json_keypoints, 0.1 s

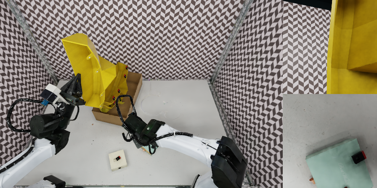R 235 -62 135, 45 7 -89, 48 -86 18, 13. L 296 167 471, 65 -39 66, -44 -89 -9, 3. Camera -117 -60 870, 64 1 -77, 0 -100 0
{"right": {"points": [180.5, -70.0, 242.0, 226.7, -47.3, 132.3, 242.6, -76.0, 138.2]}, "left": {"points": [218.5, 213.4, 392.6, 291.0, 156.5, 470.3, 301.2, 176.8, 472.4]}}

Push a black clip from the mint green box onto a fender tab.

{"right": {"points": [164.5, -64.6, 268.1, 237.7, -41.4, 175.3, 248.2, -57.1, 181.8]}, "left": {"points": [218.6, 213.4, 392.7, 291.6, 157.7, 470.5, 300.5, 175.6, 472.4]}}
